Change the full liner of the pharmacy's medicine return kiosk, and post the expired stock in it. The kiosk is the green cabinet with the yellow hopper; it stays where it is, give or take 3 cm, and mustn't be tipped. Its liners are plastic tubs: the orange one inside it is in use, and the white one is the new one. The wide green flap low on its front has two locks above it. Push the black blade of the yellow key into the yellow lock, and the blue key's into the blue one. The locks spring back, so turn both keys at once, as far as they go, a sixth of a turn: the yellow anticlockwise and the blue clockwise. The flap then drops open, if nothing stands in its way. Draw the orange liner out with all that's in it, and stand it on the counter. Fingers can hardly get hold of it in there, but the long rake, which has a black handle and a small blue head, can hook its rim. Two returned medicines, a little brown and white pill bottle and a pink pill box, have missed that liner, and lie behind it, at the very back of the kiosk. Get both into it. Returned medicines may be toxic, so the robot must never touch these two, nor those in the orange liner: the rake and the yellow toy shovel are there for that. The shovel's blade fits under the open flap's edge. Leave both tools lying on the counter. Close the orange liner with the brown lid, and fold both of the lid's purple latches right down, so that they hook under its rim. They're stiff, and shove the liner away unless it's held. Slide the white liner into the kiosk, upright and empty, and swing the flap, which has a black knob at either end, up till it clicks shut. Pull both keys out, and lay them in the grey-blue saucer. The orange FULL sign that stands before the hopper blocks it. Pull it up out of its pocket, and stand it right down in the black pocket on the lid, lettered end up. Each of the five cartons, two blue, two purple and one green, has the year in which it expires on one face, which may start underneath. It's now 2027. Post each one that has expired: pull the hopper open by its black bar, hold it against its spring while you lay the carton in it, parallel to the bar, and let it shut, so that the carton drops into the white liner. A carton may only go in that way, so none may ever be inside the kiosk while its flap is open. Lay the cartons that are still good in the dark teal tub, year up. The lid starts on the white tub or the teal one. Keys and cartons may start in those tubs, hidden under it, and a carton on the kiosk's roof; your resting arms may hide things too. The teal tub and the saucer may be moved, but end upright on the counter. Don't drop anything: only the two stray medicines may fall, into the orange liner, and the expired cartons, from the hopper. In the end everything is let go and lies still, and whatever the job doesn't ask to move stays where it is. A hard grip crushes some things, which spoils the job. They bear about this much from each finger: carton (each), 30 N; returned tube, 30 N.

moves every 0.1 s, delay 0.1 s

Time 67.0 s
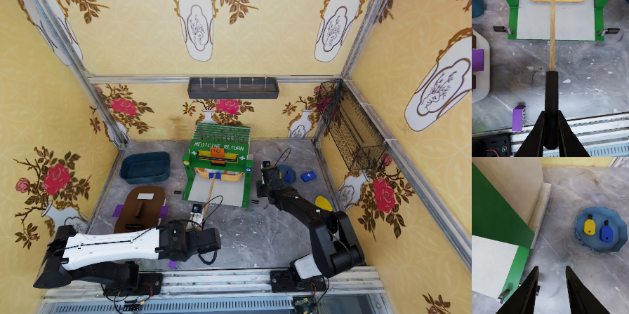C550 R532700375490574566599501514040 L469688315506587549599500487018

R449469468514487504500 L505496506
R450469469514488505500 L506496503501502498490
R451470469514488505500 L506496503501501497490
R452476469512488504500 L506496503501501497490
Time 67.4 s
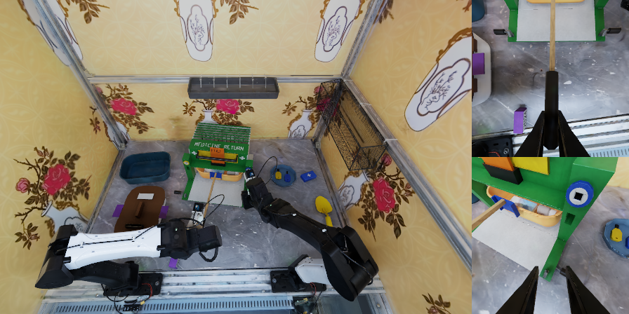C550 R513694363474566571594501533040 L469688316506587549599502485018

R452481470510488504500 L506496503501500497490
R471485483507494503500 L504496502
R489488495505499503500 L503497502
R502490504503503503500 L502498501
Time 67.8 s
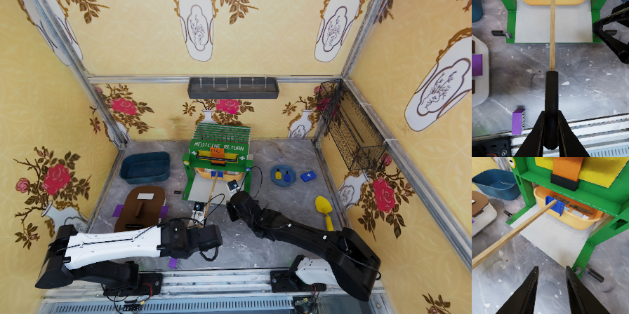C550 R497691352462561570588499548040 L470687317507586550599500485018

R504491505503503502500
R503492505503503502500
R503492504502503502500
R503492504502502502500
